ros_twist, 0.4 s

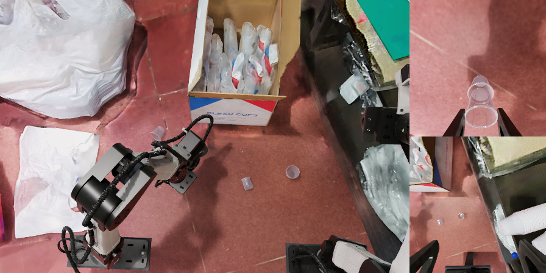R 277 -331 459, 45 -2 -89, -1 -100 2, 94. L 214 119 83, 3 -2 -100, -60 -80 0, 37. Camera -2 34 1211, 29 1 -96, 4 -100 0

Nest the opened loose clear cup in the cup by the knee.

right_twist: {linear: {x: 0.000, y: 0.000, z: 0.000}, angular: {x: 0.00, y: 0.00, z: 0.00}}
right_gripper: {position: 0.094}
left_twist: {linear: {x: 0.015, y: -0.010, z: -0.044}, angular: {x: 0.05, y: 0.07, z: 0.00}}
left_gripper: {position: 0.034}
